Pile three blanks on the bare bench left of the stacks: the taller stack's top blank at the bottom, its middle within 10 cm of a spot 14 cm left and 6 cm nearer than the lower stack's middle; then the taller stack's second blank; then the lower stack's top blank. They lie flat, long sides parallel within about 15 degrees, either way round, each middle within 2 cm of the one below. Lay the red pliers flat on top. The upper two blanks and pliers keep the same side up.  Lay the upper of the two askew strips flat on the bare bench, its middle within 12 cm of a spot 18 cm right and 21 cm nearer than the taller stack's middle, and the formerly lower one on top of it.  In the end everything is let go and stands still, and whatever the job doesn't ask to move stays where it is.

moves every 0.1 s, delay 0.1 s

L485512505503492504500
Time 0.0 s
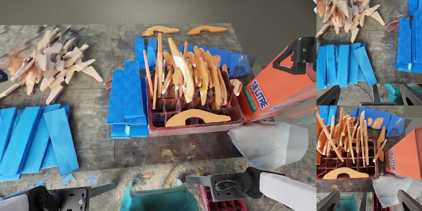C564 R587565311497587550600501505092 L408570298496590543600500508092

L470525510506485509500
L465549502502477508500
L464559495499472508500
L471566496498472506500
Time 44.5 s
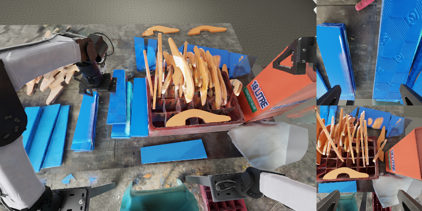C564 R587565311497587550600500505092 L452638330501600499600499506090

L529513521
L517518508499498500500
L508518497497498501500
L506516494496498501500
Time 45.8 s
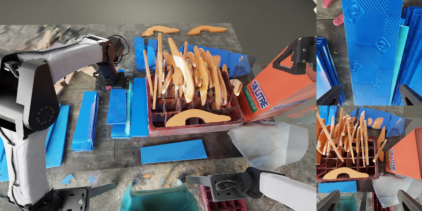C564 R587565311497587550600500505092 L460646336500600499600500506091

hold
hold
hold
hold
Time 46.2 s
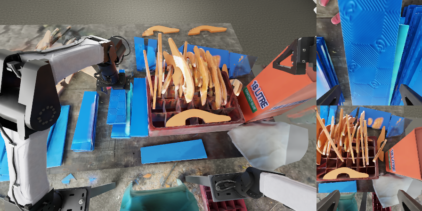C564 R587565311497587550600500505092 L461646336500600499600500506091

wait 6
L501504505503501500500
L502510509505501499500
L500517504502501499500
L498524496498501501500
L496523491496501502500
L496518490497501501500
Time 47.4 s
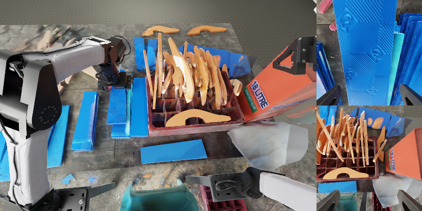C564 R587565311497587550600500505092 L461649338501600500600499506091

L497511493
L498507496
L498504498
L498504497
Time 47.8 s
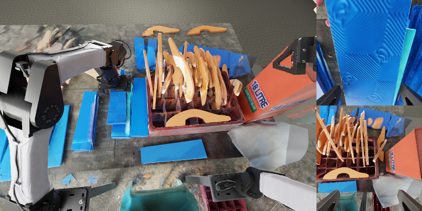C564 R587565311497587550600500505092 L461651337501600499600499506091

L498503497
hold
L500497501
L500496501
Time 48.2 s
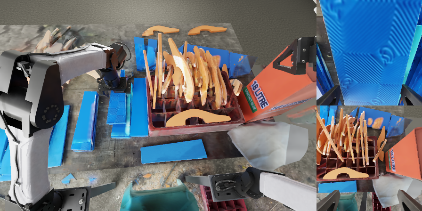C564 R587565311497587550600500505092 L461653336500600498600500506091

L500496501
L499496500
L500496501
L500496501
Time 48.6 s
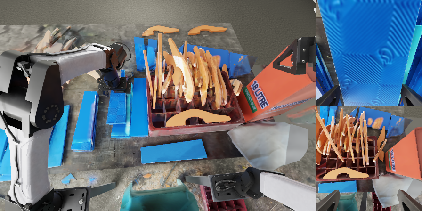C564 R587565311497587550600500505092 L461653336500600498600500505091

L500496501
L500496501
L500496501
L500496501
L500496501
L500497501
L500497501
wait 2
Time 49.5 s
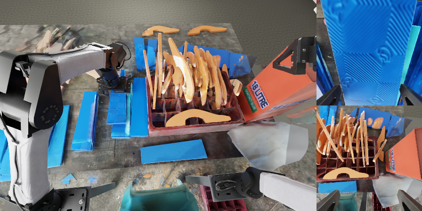C564 R587565311497587550600500505092 L461652336501600499600499505091

hold
L500500500499500501460
L500500500499500501460
L500500500499500500460
L499500500500499500460
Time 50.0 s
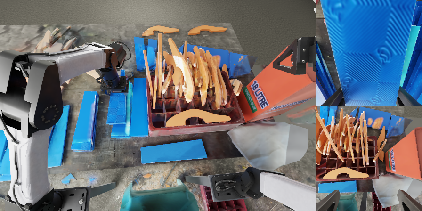C564 R587565311497587550600500505092 L461652336501600499600499505070

L499500500500499500460
L500500500500500500460
L502487505502502500490
L503474509504505499490
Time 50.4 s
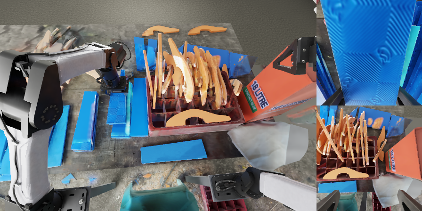C564 R587565311497587550600500505092 L461652336501600499600499505070

L492468509508508498490
L481467507512509497490
L459479486510509498490
L441495471507507500490
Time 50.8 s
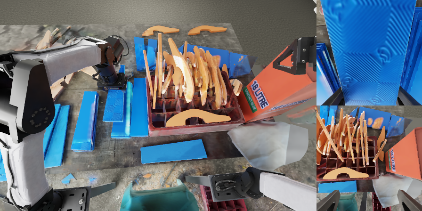C564 R587565311497587550600500505092 L459644336502600504600498499070

L433511460503504501490
L434517458502502501490
L446518467503500500490
L454516475505498500490
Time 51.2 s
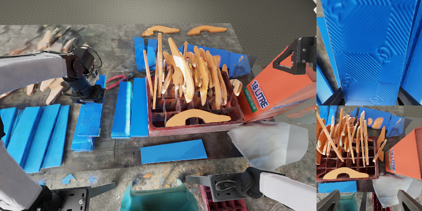C564 R587565311497587550600500505092 L436646319501600500600499499070

L469518486506498500490
L478521490504498500490
L489522495
L495523497502500500490
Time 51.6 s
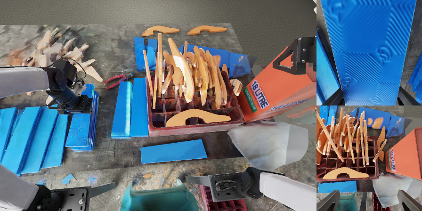C564 R587565311497587550600500505092 L425651311501600500600499504070

L498522496500500500490
L498523493498500500490
L498522491497500500490
L498520490496500500490
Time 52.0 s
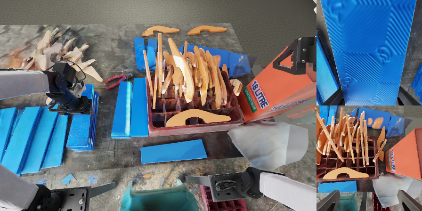C564 R587565311497587550600500505092 L425653311501600502600499504070

L498517491497500500490
L498516493
L498516493
L498516493
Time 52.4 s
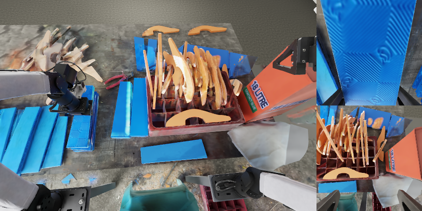C564 R587565311497587550600500505092 L425654311501600502600499504070

L498514493
L499508496
L499502500
hold
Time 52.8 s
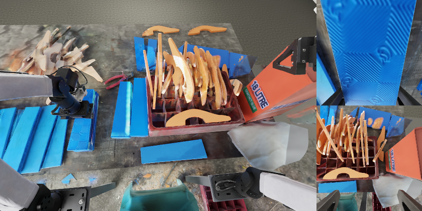C564 R587565311497587550600500505092 L425657309501600499600499504070

hold
hold
hold
hold
L500500499500500500522
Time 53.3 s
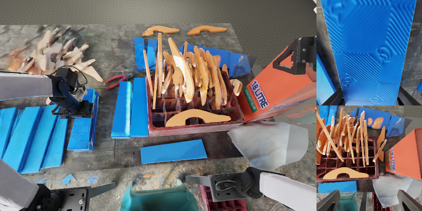C564 R587565311497587550600500505092 L425657309501600500600499504070

L500501499500500500522
L500501499499500500520
L500502500
L503488491496504498500
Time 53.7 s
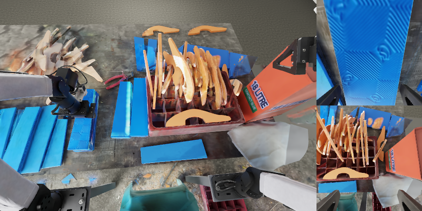C564 R587565311497587550600500505092 L425657309501600500600499504091

L505474483492508497500
L516465509498519494500
L526457542507528491500
L538458572516536487493
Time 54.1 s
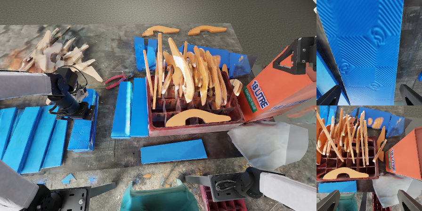C564 R587565311497587550600500505092 L425654309502600495600498494091

L546467577517542486493
L551482564511545486490
L550491555507545486493
L546493551505540487491
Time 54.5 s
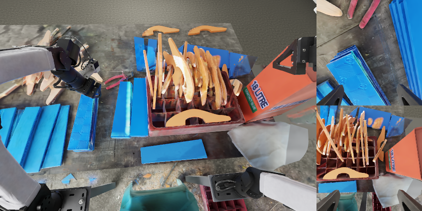C564 R587565311497587550600500505092 L435644335514598512590492457080

L544493552505536487494
L541500563508527490493
L539507573510520492495
L535517567512513494500
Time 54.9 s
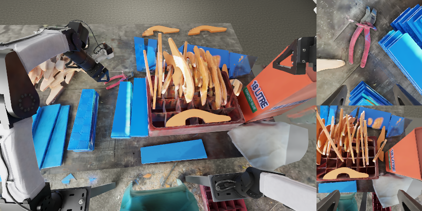C564 R587565311497587550600500505092 L444643359527595517572492431071

L532522556512509495500
L524527521504506496500
L520526503498505497500
L517516494497504497500
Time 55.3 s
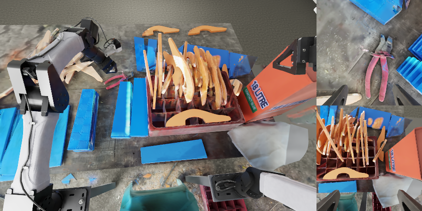C564 R587565311497587550600500505092 L449652375530593524567497426069

L516508496498503497500
L516503497499503496500
L516502498499503496500
L516502498499503496500
L516502498499503497500
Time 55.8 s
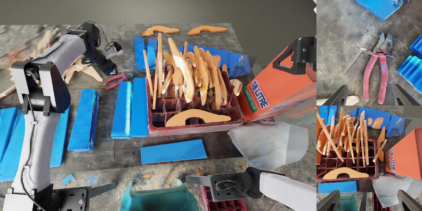C564 R587565311497587550600500505092 L449654375530593522567496426069

L514501498500503497500
L511499499
L505499500
hold
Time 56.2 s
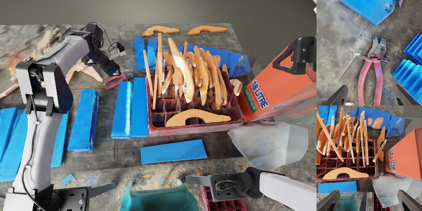C564 R587565311497587550600500505092 L454655374533592521564494424069

L498500500
L497500500
L497500500
L497500500
L498500500
L498499501
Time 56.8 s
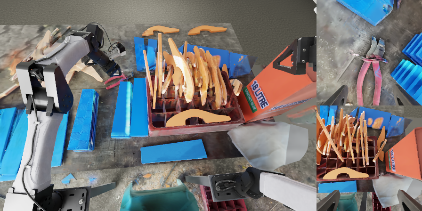C564 R587565311497587550600500505092 L454655373534592520564493424069

L498497503
L498496504
L499496503
L500496503
L500496503
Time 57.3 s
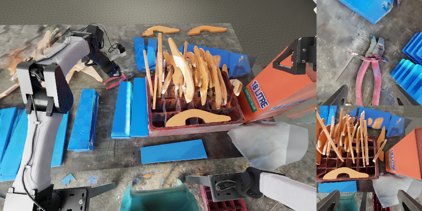C564 R587565311497587550600500505092 L454656373534592520564493424069

L500496502
L500496502
L500496502
L499497502
L502507505
L505518509503501500500
L507529510
L507544506500501501500
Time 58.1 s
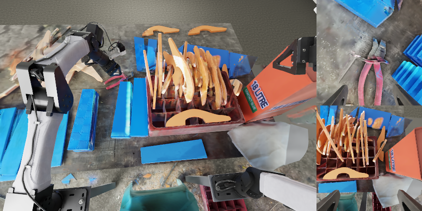C564 R587565311497587550600500505092 L454655375534591523564495423069

L507548502
L507542501
L507531499
L506524496498501501500
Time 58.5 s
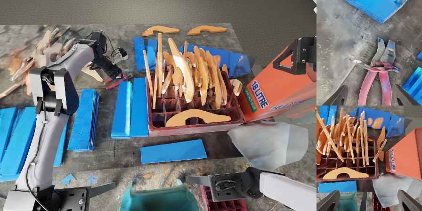C564 R587565311497587550600500505092 L455665377534591523564495423069

L505519495
L504519494497501501500
L504519493497501501500
L504519493497501501500
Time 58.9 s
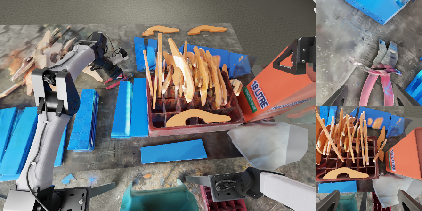C564 R587565311497587550600500505092 L455666378534591524564496423069

L504519493497501501500
L504519493497501501500
L504519493496501501500
L503515493497500501500
L501506496
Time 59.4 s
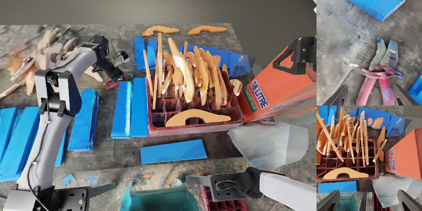C564 R587565311497587550600500505092 L456670377534591522563495423069

L499498498
L499498498
L499498498
L499498498499499501460
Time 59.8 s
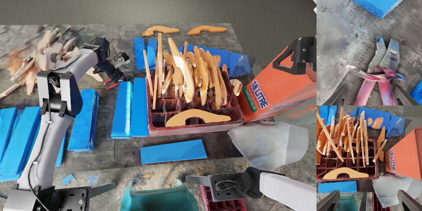C564 R587565311497587550600500505092 L456671376534591522563495422069

L499498498499499501460
L499498498499499501460
L499498497498499500460
L499498497498499500460
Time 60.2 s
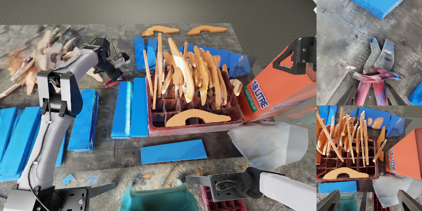C564 R587565311497587550600500505092 L456671377534591522563495422045

L499497498499500500460
L497488485493499501490
L495478472486499502490
L496461489493495501490
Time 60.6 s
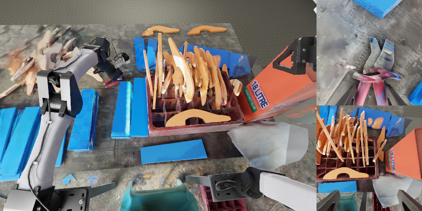C564 R587565311497587550600500505092 L456671374533593519563493423045

L498443513502490499490
L498415537515482497490
L499392554525477495490
L493389535524471495490
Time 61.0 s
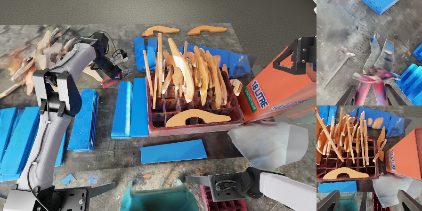C564 R587565311497587550600500505092 L454663373529594517571491430045

L488382522524468494490
L479395495521464494490
L473410484521462494490
L468438468518461495490
